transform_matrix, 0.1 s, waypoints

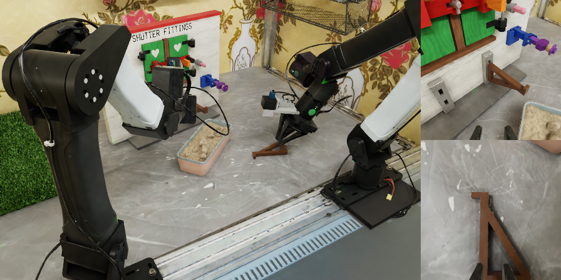R 208 -221 46, 21 46 -86, 93 -37 3, 17. L 344 9 146, 80 -49 -34, -52 -85 1, 20. Camera -355 291 545, 73 -39 -56, -47 -88 0
right matrix: 0.305 0.928 0.215 0.208 0.805 -0.372 0.462 -0.221 0.508 0.032 -0.861 0.046; gripper: 0.017
left matrix: 0.289 -0.523 0.802 0.344 -0.170 -0.852 -0.495 0.009 0.942 0.006 -0.335 0.146; gripper: 0.020

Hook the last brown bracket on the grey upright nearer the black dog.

right matrix: 0.322 0.925 0.201 0.200 0.796 -0.380 0.472 -0.216 0.513 0.008 -0.858 0.033
left matrix: 0.286 -0.525 0.802 0.344 -0.175 -0.851 -0.494 0.009 0.942 0.001 -0.335 0.146; gripper: 0.019
